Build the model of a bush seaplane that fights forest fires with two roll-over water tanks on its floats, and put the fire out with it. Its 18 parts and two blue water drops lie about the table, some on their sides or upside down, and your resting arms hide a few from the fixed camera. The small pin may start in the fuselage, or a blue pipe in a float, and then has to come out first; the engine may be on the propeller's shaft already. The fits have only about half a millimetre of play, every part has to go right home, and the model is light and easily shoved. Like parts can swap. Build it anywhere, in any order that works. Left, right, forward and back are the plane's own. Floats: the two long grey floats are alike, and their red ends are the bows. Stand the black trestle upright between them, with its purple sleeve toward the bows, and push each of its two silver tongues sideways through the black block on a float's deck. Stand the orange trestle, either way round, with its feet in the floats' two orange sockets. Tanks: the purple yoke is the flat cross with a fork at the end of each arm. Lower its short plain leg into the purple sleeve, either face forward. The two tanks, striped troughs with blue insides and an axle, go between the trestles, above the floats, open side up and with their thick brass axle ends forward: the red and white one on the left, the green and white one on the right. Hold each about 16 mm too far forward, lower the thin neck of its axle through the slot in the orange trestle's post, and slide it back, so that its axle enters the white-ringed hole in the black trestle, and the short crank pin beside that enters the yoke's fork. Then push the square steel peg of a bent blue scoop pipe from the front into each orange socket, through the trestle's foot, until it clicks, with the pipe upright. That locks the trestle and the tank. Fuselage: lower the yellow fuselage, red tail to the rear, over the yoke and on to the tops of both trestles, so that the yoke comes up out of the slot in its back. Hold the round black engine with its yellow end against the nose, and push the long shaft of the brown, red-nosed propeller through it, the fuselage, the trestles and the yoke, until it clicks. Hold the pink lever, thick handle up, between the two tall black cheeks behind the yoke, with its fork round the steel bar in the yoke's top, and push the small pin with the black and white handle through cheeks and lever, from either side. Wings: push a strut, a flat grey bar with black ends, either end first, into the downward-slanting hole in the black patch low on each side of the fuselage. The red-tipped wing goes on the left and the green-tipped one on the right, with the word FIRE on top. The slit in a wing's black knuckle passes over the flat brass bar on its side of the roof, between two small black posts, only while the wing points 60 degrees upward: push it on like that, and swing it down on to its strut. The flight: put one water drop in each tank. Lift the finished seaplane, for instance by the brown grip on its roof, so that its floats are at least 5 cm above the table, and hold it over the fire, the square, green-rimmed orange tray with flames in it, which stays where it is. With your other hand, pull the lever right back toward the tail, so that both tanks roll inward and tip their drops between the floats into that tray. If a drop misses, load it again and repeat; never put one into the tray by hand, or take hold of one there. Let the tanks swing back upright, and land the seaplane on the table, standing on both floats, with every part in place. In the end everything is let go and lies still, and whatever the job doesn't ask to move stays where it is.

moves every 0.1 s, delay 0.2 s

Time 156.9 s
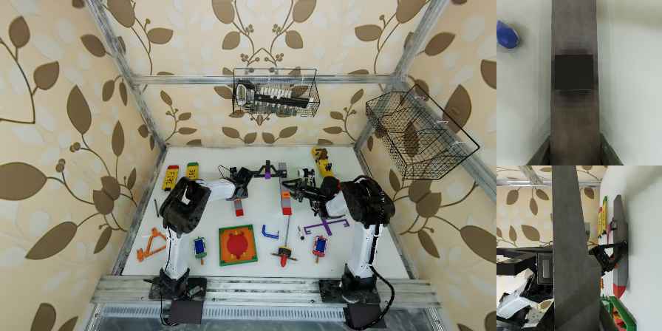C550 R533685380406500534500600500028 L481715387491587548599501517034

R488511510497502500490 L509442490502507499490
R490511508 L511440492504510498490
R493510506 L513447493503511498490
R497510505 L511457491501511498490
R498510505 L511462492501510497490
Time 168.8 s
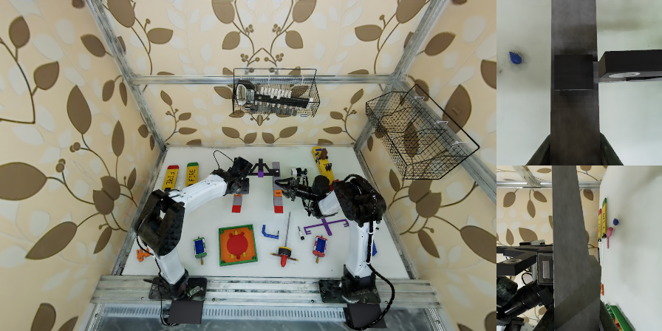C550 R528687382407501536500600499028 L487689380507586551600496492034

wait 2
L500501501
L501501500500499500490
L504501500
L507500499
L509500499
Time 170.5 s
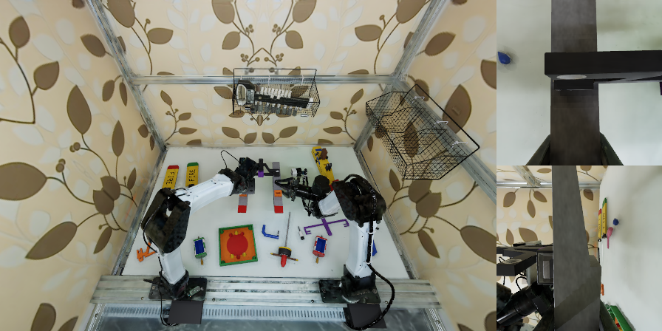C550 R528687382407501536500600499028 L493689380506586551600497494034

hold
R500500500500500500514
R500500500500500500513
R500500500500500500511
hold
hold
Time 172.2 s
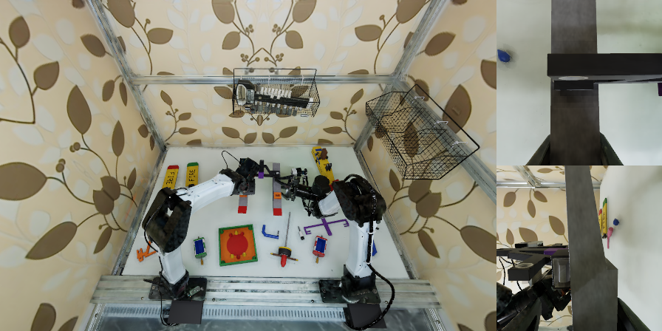C550 R528686382407501536500600499067 L493690379505586550600497494034

L501497502
L502498501
R500500500500500500516 L502498501
R500500500500500500516 L501498501
R500500500500500500509 L501498502
L501498502
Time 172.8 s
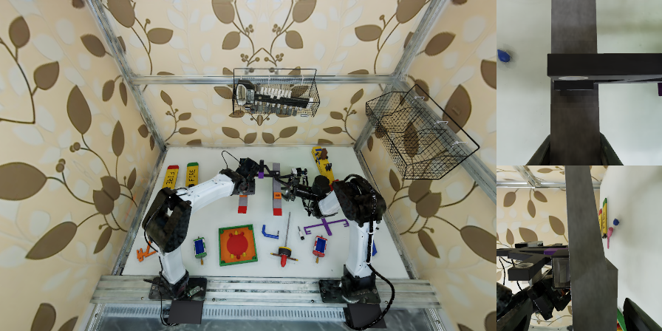C550 R528686382407501536500600499082 L493690379505586550600497494034

L501498501
L502498501
L502498501
L501498502
L501498502
L501498501
L501497501
L501498502
L501498502
L501498501
L502498501
L502498501
L501498501
L501498501
L501498502
L501498502
L501498502
R505500498 L501498501
R509500496500499500500 L502498501
R521500492 L502498501
R530500487 L501498501
R538499483499498498500 L501498502
R538493481499497497500 L501498502
R529491483500495495500 L502497502
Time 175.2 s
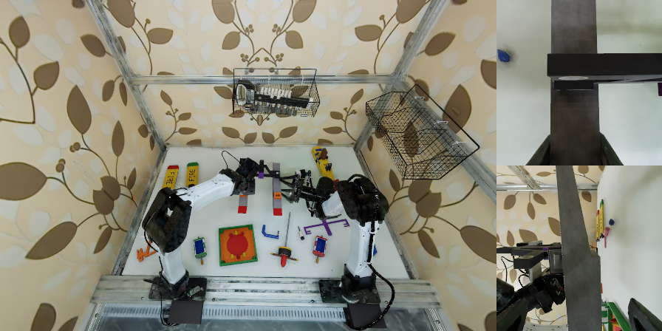C550 R534689381407502537501600496087 L493690379505586550600497494034

R521496484499494492500 L502497502
R513505485497493490500 L502500502
R509509486495493489500 L503503503502499499490
R507508488495493489495 L503511504
R508507490496494490495 L503518506501499500490
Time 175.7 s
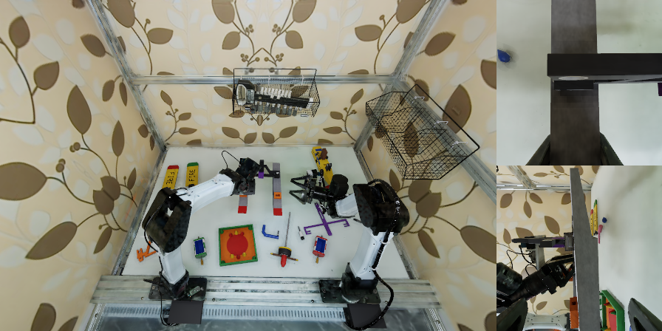C550 R544686378407509535508600496087 L493690379506586551600497494034

R509506489496493490494 L502526505501498501490
R509506487496493490500 L501532502500498502490
R510504486496493489500 L500534501500498502490
R510503485496493488500 L501532501500498502490
R511504484496493486495 L501529502
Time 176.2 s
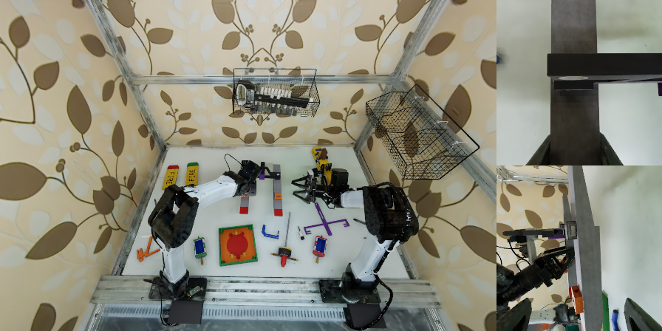C550 R547689377407524529523597494080 L494698381504586551600499494034

R513505484495493485495 L501528502501497501490
R515506483494492482493 L500525501
R517507482493491480495 L499524499
R520510481492490477493 L498520498
R522515479489490476500 L498518498
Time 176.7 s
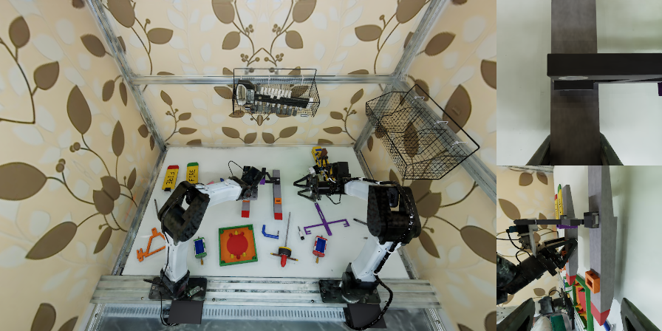C550 R551688377412541522542591497071 L495708382502586550600501495034

R522519477488490474494 L498516498500499500490
R522518476487490474500 L498515498
R523516477488489473493 L497514497
R523514478488489473495 L496514496
R522514478488489473494 L496513495
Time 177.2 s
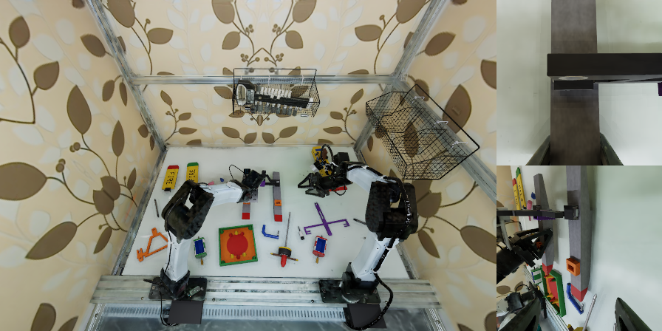C550 R558691377425565513566575498063 L495711383502586551600500495034

R523513477487489473500 L496513495
R524512477487490473493 L495512495
R525512478487490473495 L495511494
R525511477487490473493 L495510494
R526510478488490473500 L494510494
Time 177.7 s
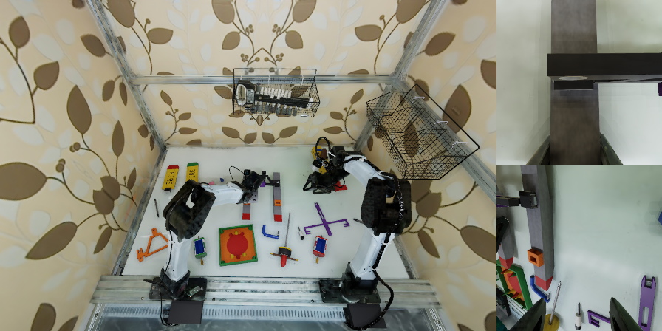C550 R565694376450587502587550503053 L496713383503586551600500495034

R521507479489493480500 L495509494
R520505480490493482500 L495509494498499502490
R518504482490494483500 L495509494498499502490
R516504483490494484500 L495509494
R513503483490495488500 L495509494
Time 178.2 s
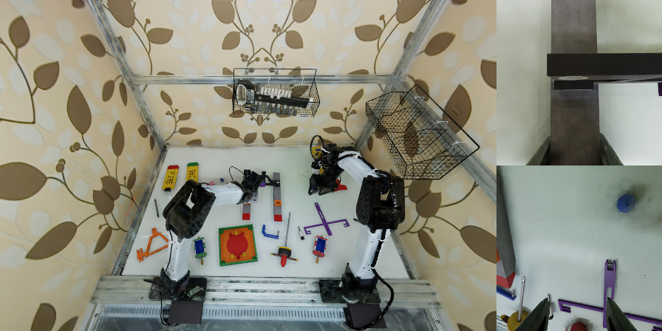C550 R572697374476597494596525509048 L496713383503586552600500495034

R513502482490495488494 L495508494
R514502483490495487494 L495508494
R513502483491494485500 L496506495
R511502483491494488500 L496506496
R509502483491495490500 L496506495
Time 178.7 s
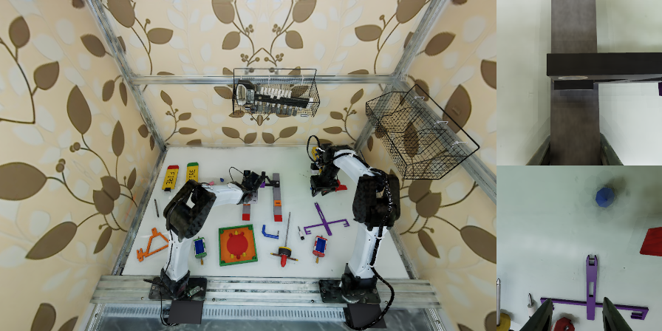C550 R576699374491599490599510513042 L495714383503586551600500495034

R508500485491497493500 L496506496
R506500485492498495500 L496506496
R505498485492499497500 L496506496
R504498484492499498500 L496506496
R503498484492499498500 L496506496
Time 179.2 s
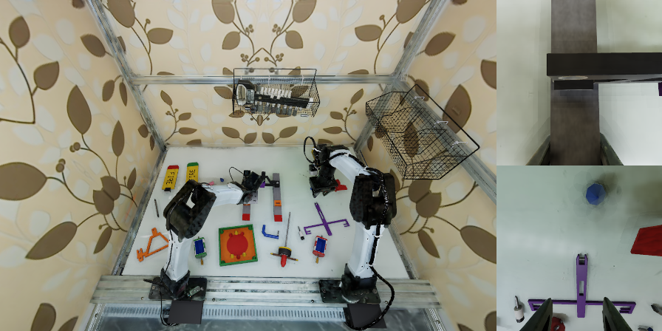C550 R577700374501599489599501517042 L495714383503586551600500495034

R503498484492499499500 L496505496
R503498485492499499500 L497504497
R503498485492499499500 L498502498
R503498485493499499500 L498502498
R503499484492499499500 L498501498
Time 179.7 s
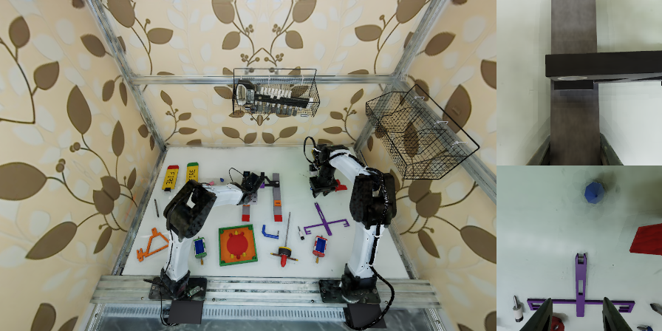C550 R577700374501599489599501517042 L495715382502586550600500496034

R503499484492499499500 L498501498
R503499484492499499500 L498501498
R503499484492499499500 L498501498
R503499484492499499500 L498501498
R503499486493499499500 L498501498
R502499489495499499500 L498501498
R502499493497500499500 L498501498
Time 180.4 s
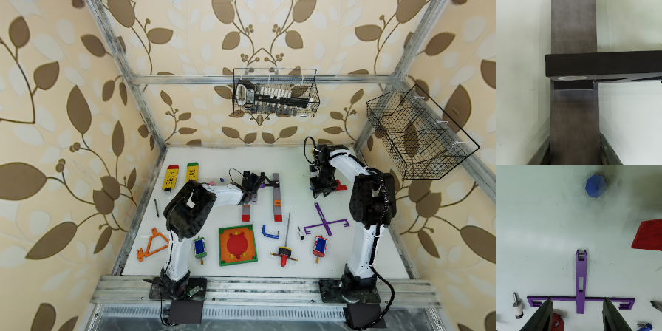C550 R578700372501599486598501517042 L495715382502586551600500496034

R501499495 L498501498
R501499496 L498501498
R501499496 L498501498
R501499496 L498501498
R501499496 L499501498
R501499496 L499501498
R501499497 L499501498
R500499498 L499501498
L499501498
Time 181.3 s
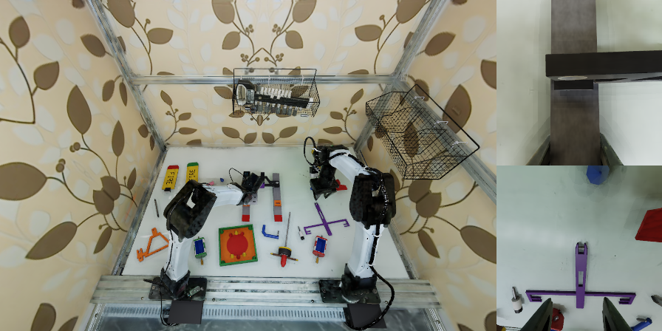C550 R578700370502598483598501518042 L495715382502586551600501496034

L499501498
L499501498
L499501499
L499501498
L500501498
L501501499
L502501499
L503501499
L503501499
L503501499
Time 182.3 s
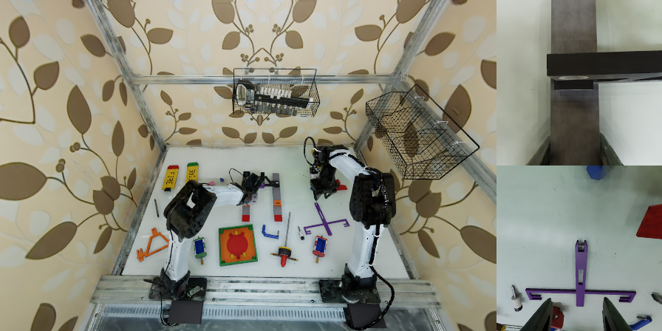C550 R578699370502598482598501518042 L495715382501586551600501496034

L504501499
L504501499
L504501499
L504501500
L504501500
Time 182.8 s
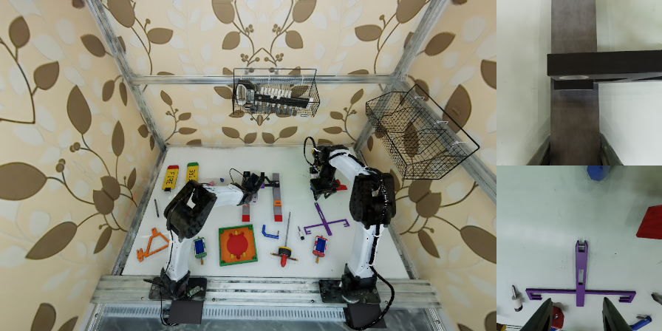C550 R578699370502598482598501518042 L495715382500586551600501497034

L504501501
L504501501
L504501501
L504501501
L504501501
L504501501
L503501501
L503501501
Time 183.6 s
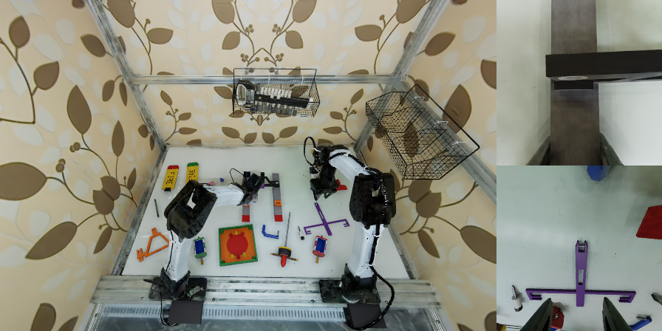C550 R578699370502598482598501518042 L495715382500586551600502497034

L503501501
L503501501
L503501501500500499521
L503501501500500499521
R501504501 L502499499500500499519
R501508502501500500500 L502495498
R501515501 L501489494500500499500
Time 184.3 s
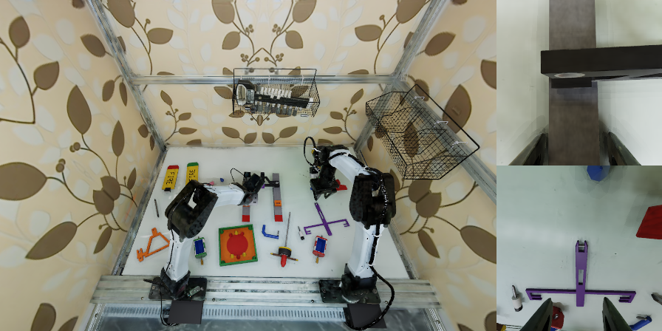C550 R578699370502598482598501518042 L495715381499587550600503496054

R501522501 L500482489
R502524498 L499473483
R501522498 L498465481500500498500
R501516500 L497466488501498497500
R501511500 L497468491502498497500
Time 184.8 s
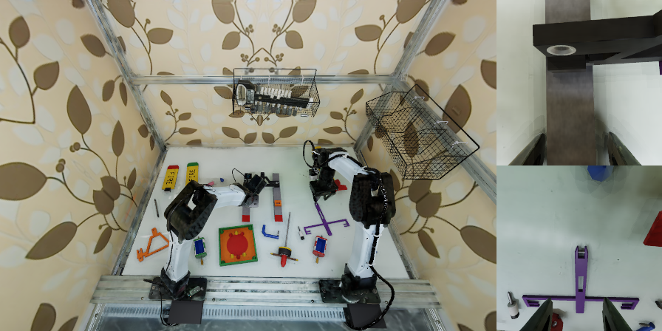C550 R578703369502598482598501518042 L495714377498588548600505495054

R501508501 L497473492502498497500
R502508499 L499473493503499497500
R502507498499500500500 L500472495504498496500
R502507497 L499474497504498497500
R502507497 L498478499503498497500
